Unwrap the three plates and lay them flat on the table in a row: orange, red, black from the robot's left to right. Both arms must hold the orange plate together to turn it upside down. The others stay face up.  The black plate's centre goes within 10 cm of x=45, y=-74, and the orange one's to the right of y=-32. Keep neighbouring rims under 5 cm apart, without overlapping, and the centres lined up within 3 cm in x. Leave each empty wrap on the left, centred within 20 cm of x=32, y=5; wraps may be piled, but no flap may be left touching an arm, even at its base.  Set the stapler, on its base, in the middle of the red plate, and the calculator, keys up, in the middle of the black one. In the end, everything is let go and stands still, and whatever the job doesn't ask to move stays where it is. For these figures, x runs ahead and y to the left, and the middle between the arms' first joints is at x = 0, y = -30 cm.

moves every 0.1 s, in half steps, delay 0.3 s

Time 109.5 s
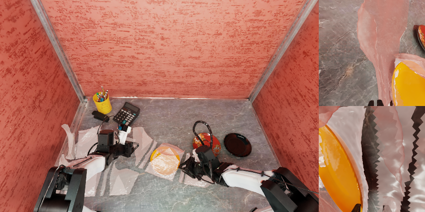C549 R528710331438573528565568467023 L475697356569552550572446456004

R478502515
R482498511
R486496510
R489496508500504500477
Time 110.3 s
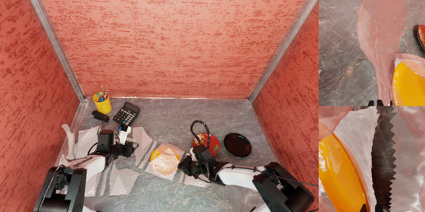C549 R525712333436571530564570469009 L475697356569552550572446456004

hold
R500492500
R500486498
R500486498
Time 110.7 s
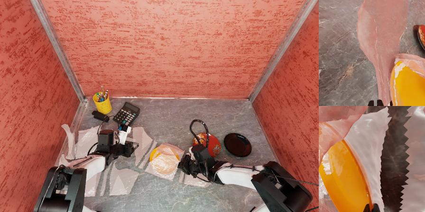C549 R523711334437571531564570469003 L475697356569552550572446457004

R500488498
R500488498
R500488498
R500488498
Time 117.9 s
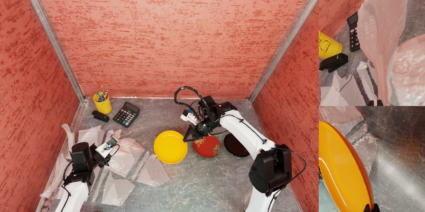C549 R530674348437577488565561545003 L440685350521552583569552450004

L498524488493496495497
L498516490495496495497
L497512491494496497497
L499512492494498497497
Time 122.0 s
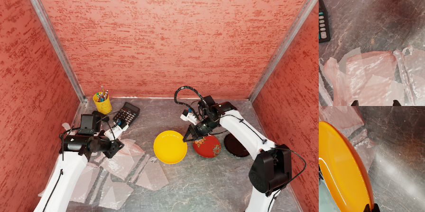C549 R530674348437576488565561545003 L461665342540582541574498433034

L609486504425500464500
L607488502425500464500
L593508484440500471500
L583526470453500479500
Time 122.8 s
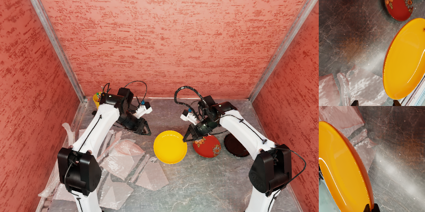C549 R530674348437576488565561545003 L490666352561579494567445450034

L508506487489500494500
L508508487489502494500
L508506489490502497500
L505506491492502499500
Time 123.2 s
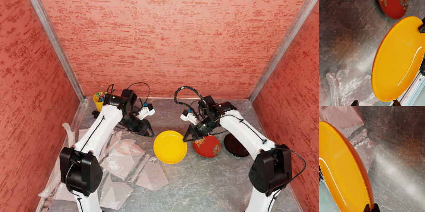C549 R530674348437576488565561545003 L492666351562578492566442452034

L501506492
L499502496
hold
hold
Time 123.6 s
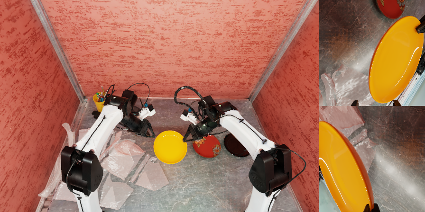C549 R530674348437576488565561545003 L493667350564576490565439454034

hold
hold
hold
hold
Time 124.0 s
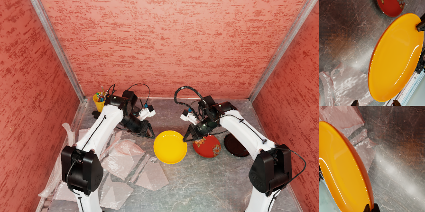C549 R530674348437576488565561545003 L493667349564576488565438455034

L510510500
L518520499
L521526497
L518518501
L514512504504496499500
L511508508504496499500
L512510504
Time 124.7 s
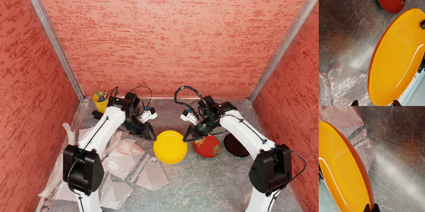C549 R530674348437576488565561545003 L495670348563576486564438455034

L516506502506496499500
L516508502
L514508502
L509498505506498499500
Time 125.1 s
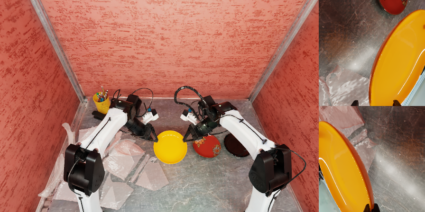C549 R530674348437576488565561545003 L496673348564576486565438456034

L505492505506498499500
L501490504506498499500
L501490504506498499466
L501490504506498499466
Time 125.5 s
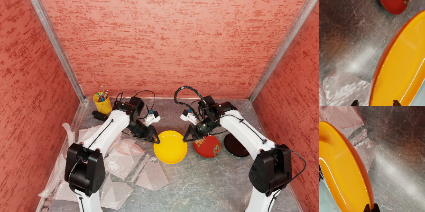C549 R530674348437576488565561545003 L499676348564576486565437456034

L501490504506498499486
L504488501507500497500
L504488501509502497500
L504488501509502497500
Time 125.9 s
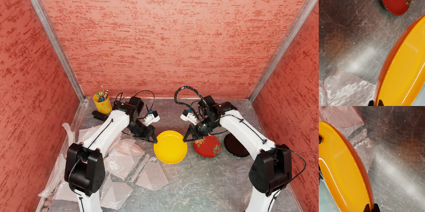C549 R530674348437576488565561546003 L498676348563576486566438458004

L504488501507502497497
L504488501506504499497
L504488501506504499497
L504490501506504499497
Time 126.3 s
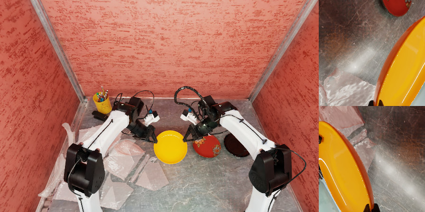C549 R530674349437576488565561546003 L498676348564576487566438458004

L504490501506504499497
L504490501506504499497
L504492501504504499497
L504494501
L504494501
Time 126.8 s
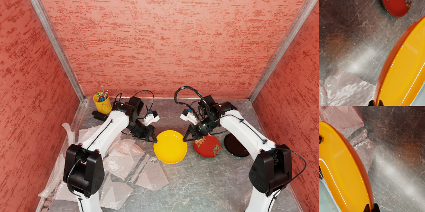C549 R530674349436576488564561547003 L498676348563576488567438458004

L504494501
L504494501
L504496501
L504496501
R502504500 L506498501
R502504500 L504498501
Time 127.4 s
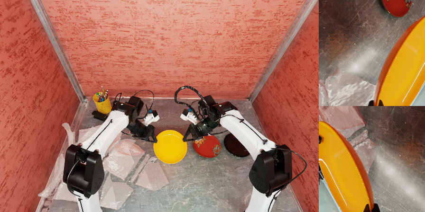C549 R529673349436576488564561546003 L498675348563577488567439457004

R502504500 L504498501
R502504500 L504498501
R501490508514500498498 L505484509517502496497
R502476516531500499498 L506470517533500497497
R503464523547500499498 L504458525549500497497
R500460526553500498498 L504456527555500498497
R499466530555500498498 L503462533557500499497
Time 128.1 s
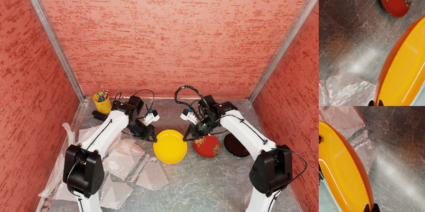C549 R529672349436576490564560548003 L498674349563577490566440455004

R500472538555502496498 L502470539557500499497
R500478540555502496498 L504474541557500499497
R502474543559502497498 L503470545559498499497
R501470545561502495498 L505466545561498499498
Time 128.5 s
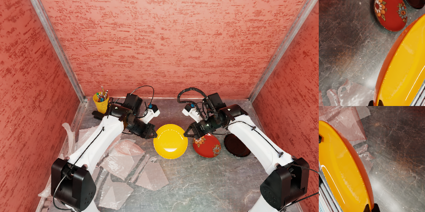C549 R529664351435576509563547561003 L498665351563577510566454441004

R501468545563502495498 L505464547563498499497
R501466547563504495498 L505462549563498499497
R503468547563504495498 L505464549563498499498
R503466547565504496498 L507464550563498497497
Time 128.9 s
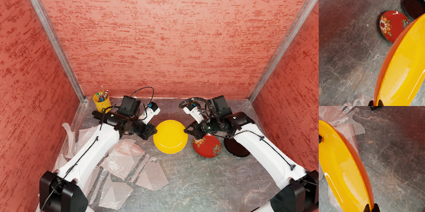C549 R529658353435570528563531571003 L498660354563572529566471430004

R503464547566504494498 L507462550563498497497
R503462547568504494498 L507460548565498498497
R501456547568504494498 L505456547565498496497
R501456545569504496498 L505456545565498496497
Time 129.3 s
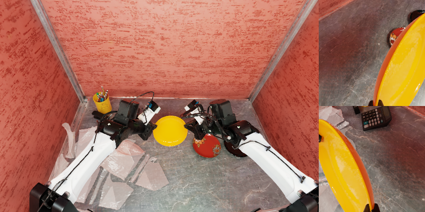C549 R529654356434562544563513576003 L498655357562564545565489425004

R501452545569504496498 L505454545566498494497
R502452543571504497498 L508452544566498494497
R502448541571504497498 L508450544566498494497
R502446539571504497498 L508448540566498492497
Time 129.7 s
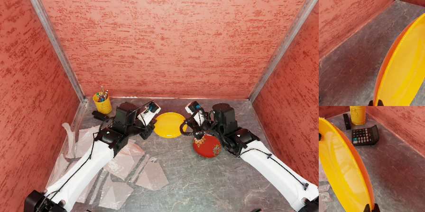C549 R529650360435546560563490577003 L497650362562548562565514425004

R501444535573504497498 L506448537566500492497
R501444533573504497498 L507448535566500490497
R501444533573504497498 L505448533566500490497
R499450532571504497498 L505454535564500490497
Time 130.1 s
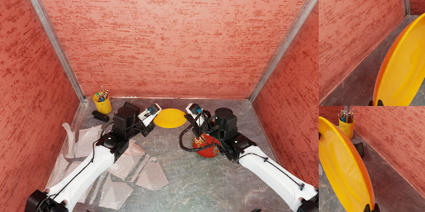C549 R529646365435528571564470571003 L498646367562530573564535432004

R499458532569504496498 L505464535562502489497
R497466530567504496498 L505470535560502491497
R496466526567502496498 L503470531558504489498
R495464521568502494498 L502470529558504489498
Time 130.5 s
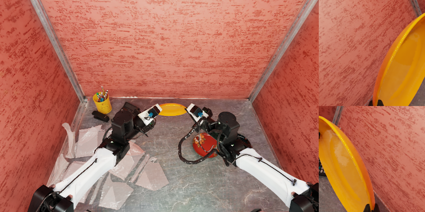C549 R530638370436505577565450557003 L498638371562507579563556446004

R493464517568500494498 L500470524558506489498
R492468513568500494498 L499472522558506489498
R488466512568498492498 L497470520558506491498
R488460512570498492498 L495464521560506491498
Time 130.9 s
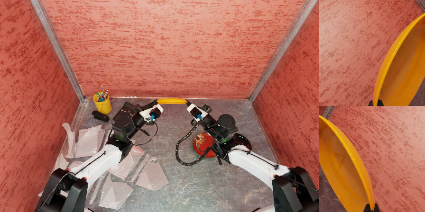C549 R531634376438483577567437540003 L499633377562485577562569464003

R486454510572498493498 L495456519562508491498
R486464498556498492498 L495468509546508491498
R485482490536498491498 L492486499526508490498
R484494483520498489498 L491498493512508490498
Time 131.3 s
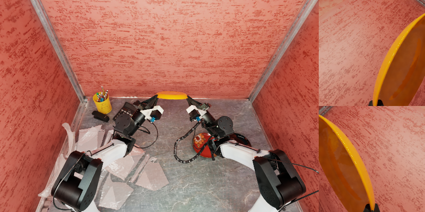C549 R531631382439462570567429520003 L499630382562465570562577484003

R482502487512498490498 L490506498503506490498
R483512495505498491498 L491514505497506491498
R482516497502498490498 L491520509495506491498
R482518499500498490498 L491520509493504491498
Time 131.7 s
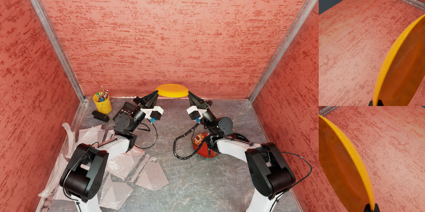C549 R531626381440450562568427507003 L500625381563453562562579496003

R484518502499496492498 L493518509491504493498
R486514500499496496498 L495512507490502497498
R488512498 L495510505492502497498
R490510497 L497508506492500497498
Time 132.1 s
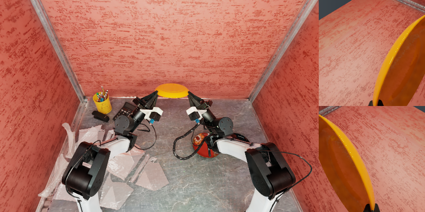C549 R531626381439450561566425505003 L499626381563451560563577497003

R490510497 L497508504492500497498
R490508497 L497508504494500497498
R492508497 L499506504494500497498
R492508497 L499506504
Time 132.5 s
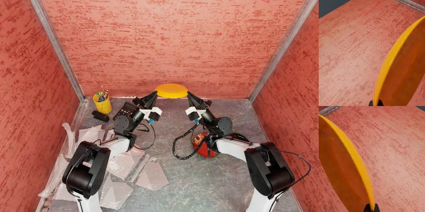C549 R531626381438450561565425505003 L499626382563451560563577496003

R492506497 L499506504
R492506497 L500504502
R492506497 L500504502
R493504495
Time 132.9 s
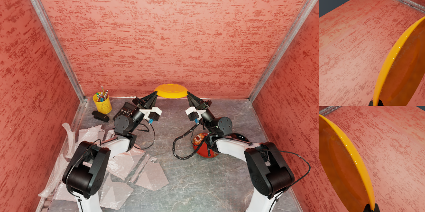C549 R530626382438451561565425505003 L499626382563451560564577495003

R493504495
R495502495
R495502495
R495502495 L502500500498500500538
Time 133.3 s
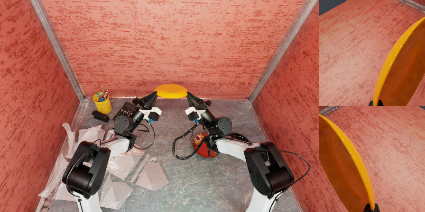C549 R530627382438451562565424506003 L499627382563452560564577495003

R495502495 L502500500498500500538
R503496496 L498500502500498502525
R536472505507512507498 L487500508502494502500
R537470508509514507498 L487498508504494503500
R534470505509512507498 L489498506504494503500
R530472503507512507498 L469514489502494502500
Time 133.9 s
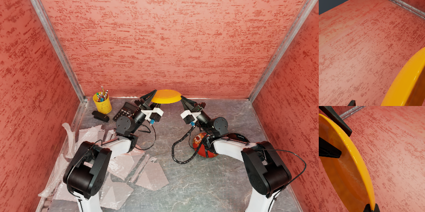C549 R524631380431456558561422514003 L501627381565452559565576491039

R524472500507510507498 L452528470502494502500
R517474496507508507498 L447534462
R511474494507504507498 L449516466493494503505
R509476493505504505498 L451496474486490502505
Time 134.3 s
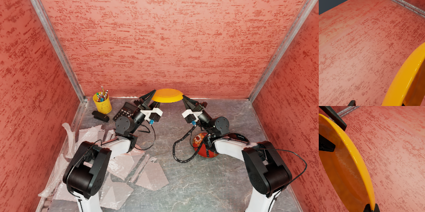C549 R526631381432456559561422512003 L499629381564453560564576491040

R505510483502508490498 L453490487476486500500
R502546474498512475498 L455498503466482499500
R497558477496510473498 L465516517466482499500
R491576480493512467498 L465538529460478494500
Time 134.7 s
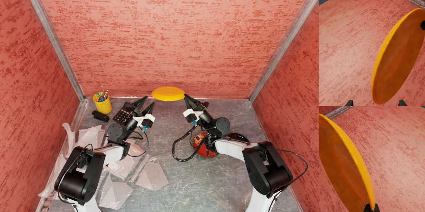C549 R528629380435453560563423508003 L491632376562457566563577491044

R489588480492514462498 L461548532459474490500
R489580482491512466498 L466544527465478489500
R483580477492510462498 L462534523472476484500
R484584473492512460498 L461528520475472478500
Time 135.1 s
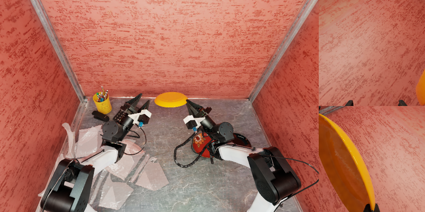C549 R530635376435461565554416504003 L486630377555463575566575488044

R486578476493510465498 L465524515479476481500
R486584476492510462498 L464522513481474477500
R487588476492512460498 L464520513484472471500
R489578476491510464498 L470518510488474474500
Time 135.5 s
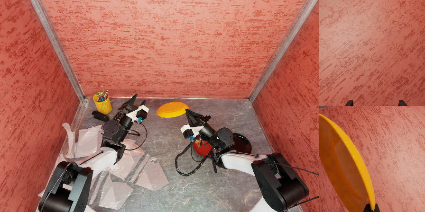C549 R530646371434474571539408503003 L480634381543470585572568488044

R488582474494510463498 L466520511488472472500
R490586472494512461498 L461524514486470470500
R490578474493510465498 L466526513488474474500
R490584472491510464498 L463532517486470472500
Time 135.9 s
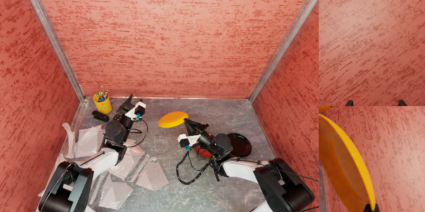C549 R530657367436488576523403504003 L475635383528472592580559494044

R494584475494510463498 L461536520485468467500
R493566479494508471498 L471530516488474474500
R492564485495504477498 L467526517488472472500
R493562491498502486498 L464522521489468468500
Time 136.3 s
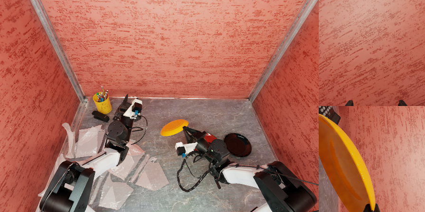C549 R530668363440500580507400506003 L470637384512473596588548503044

R491568493498498490498 L460522524487464464500
R487576492497496493498 L458528526486462461500
R485570494499494496498 L454534523484460461500
R483558493502494500498 L454538523482460461500
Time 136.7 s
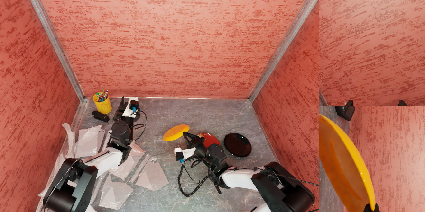C549 R531675361445507583497400507003 L465640386494478597592536514044

R483536493504492501498 L454542523480460461500
R483516491504492503498 L454546521480460461500
R483512489500492500498 L457554520479460462500
R483514489500492500498 L455560519477460462500
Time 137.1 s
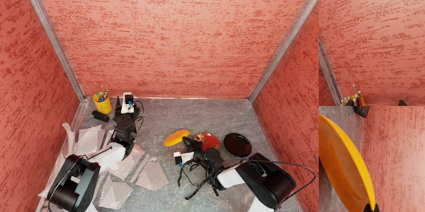C549 R532686361446511584494401509003 L458642390472487595593520530044

R483516489498492498498 L457566518475460462500
R483518489498492498498 L457568516475460464500
R485520492496492497498 L451576515473460464500
R489516494496494497498 L446584512471458465500
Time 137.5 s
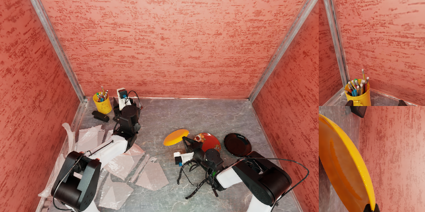C549 R531685361446508584495400507003 L452646393454500589589504546044

R493510495 L446594510469460465500
R495508495 L447598504467460465500
R494508497 L449604500465460464500
R496508497 L448608496465462466500
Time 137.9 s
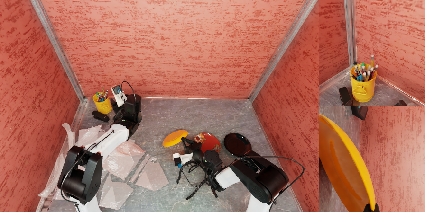C549 R530686360445508583495400507003 L446652397440518578578492562044

R498508500 L451610492463462466500
R500508500 L453614491461464464500
R500508500 L455610491463466464500
R500508500 L455610487463466464500
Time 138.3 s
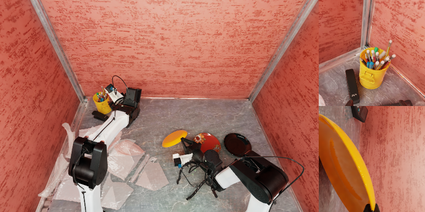C549 R530687360444508582495400507003 L439662401432538563563486576044

R500508500 L458612484464470468500
R500508500 L460612484466474471500
R500508500 L462614482470484481500
R500508500 L468604485477490488500
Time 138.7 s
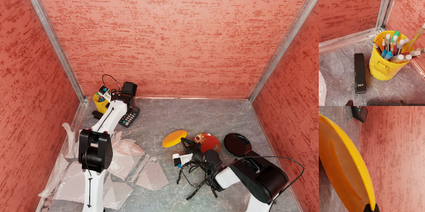C549 R530687360444508582495400507003 L432674405432556547546484587044

R500508500 L473590490483494493500
R500506500 L485568494488498496500
R500506500 L488566498490500498500
R500506500 L488564496490500500500
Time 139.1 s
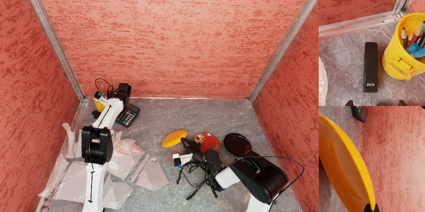C549 R530687360444508582495400507003 L425687404434567535537488592044

R500506500 L486560498490500502500
R500506500 L484560498490500502500
R500506500 L485558494488500502500
R500506500 L485556492488502502500
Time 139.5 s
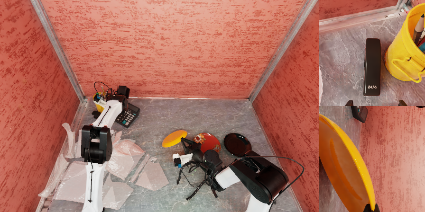C549 R530687360444508582495400507003 L424692405435568534536487593044

R500506500 L487552492488502502500
R500506500 L487552492486502502500
R500506500 L489548494488502502500
R500506500 L491544493488502502500
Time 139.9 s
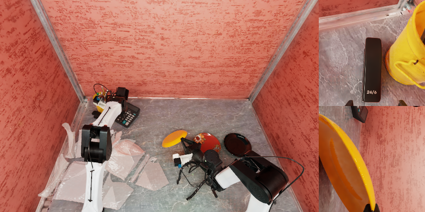C549 R530687360444508582495400507003 L422696406435568534535486593044

R500506500 L493540491487502504500
R502506500 L494538487485502504500
R502506500 L494538485485502504500
R502506500 L494538485485502504500
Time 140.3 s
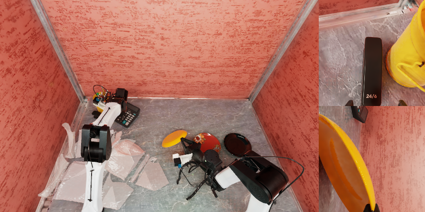C549 R529687360444509582495400507003 L421698407435568535535486593044

R502506498 L494538485485502504500
R502506498 L494534487485502504500
R502504498 L496522489490500502500
R502504500 L495508493
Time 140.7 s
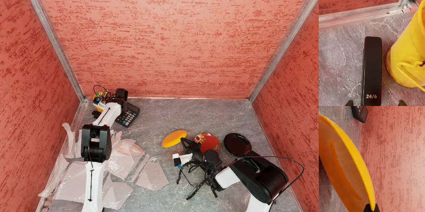C549 R529687360443509582495400507003 L421699407435568534535487593044

R502504500 L497496495
R500504500 L498492498
R500504500 L500492500
R502504500 L500492502
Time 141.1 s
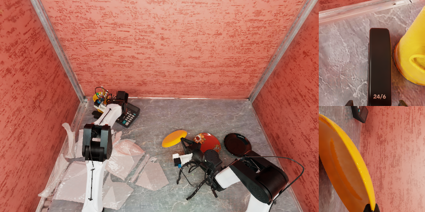C549 R529687360443509582494400507003 L421703405435569531536492593044

R502504500 L499492504
R500504498 L499490504
R500504498 L499492504
R502504500 L499492504
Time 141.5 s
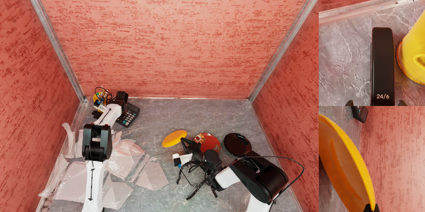C549 R529687360443509582494400507003 L421703405435570530536493593044

R502504500 L499492504
L499492504
L500496502
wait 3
R498496502500500500514 L487512506
